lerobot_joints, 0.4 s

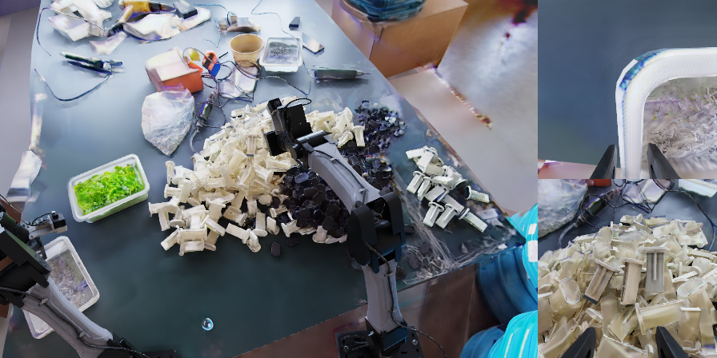R joints 21 121 112 -30 1 0, 556 -95 216, 72 27 -64, 35 -94 0, 53. L joints 44 135 120 -79 1 98, 315 615 56, -7 -7 -100, -81 -58 9, 28. Camera -96 -35 944, 57 -3 -82, -8 -100 -2
{"right_j1.pos": 21.2, "right_j2.pos": 120.5, "right_j3.pos": 111.8, "right_j4.pos": -30.1, "right_j5.pos": 0.7, "right_j6.pos": -0.5, "right_grip.pos": 57, "left_j1.pos": 43.8, "left_j2.pos": 135.2, "left_j3.pos": 119.6, "left_j4.pos": -78.9, "left_j5.pos": 0.6, "left_j6.pos": 98.1, "left_grip.pos": 31}

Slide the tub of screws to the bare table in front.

{"right_j1.pos": 15.7, "right_j2.pos": 106.5, "right_j3.pos": 100.4, "right_j4.pos": -41.4, "right_j5.pos": 0.4, "right_j6.pos": -0.9, "right_grip.pos": 59, "left_j1.pos": 44.0, "left_j2.pos": 135.1, "left_j3.pos": 119.6, "left_j4.pos": -79.8, "left_j5.pos": -0.2, "left_j6.pos": 98.2, "left_grip.pos": 31}
